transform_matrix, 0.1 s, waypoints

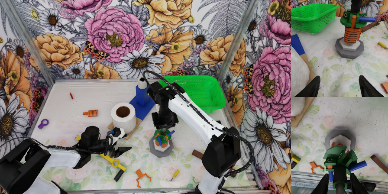R 266 -139 179, 4 1 -100, 17 -99 0, 36. L 244 30 89, 31 -89 -33, -95 -33 0, 65. Camera -145 -50 876, 65 -1 -76, -2 -100 0
right matrix: 0.985 0.166 0.037 0.266 0.166 -0.986 0.007 -0.139 0.038 -0.001 -0.999 0.179; gripper: 0.036
left matrix: 0.109 -0.945 0.308 0.244 -0.316 -0.327 -0.891 0.030 0.942 -0.001 -0.335 0.089; gripper: 0.065

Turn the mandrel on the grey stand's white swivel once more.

right matrix: 0.987 0.150 0.051 0.264 0.149 -0.989 0.014 -0.140 0.052 -0.006 -0.999 0.178
left matrix: 0.110 -0.944 0.310 0.243 -0.319 -0.329 -0.889 0.030 0.941 -0.001 -0.337 0.088; gripper: 0.066
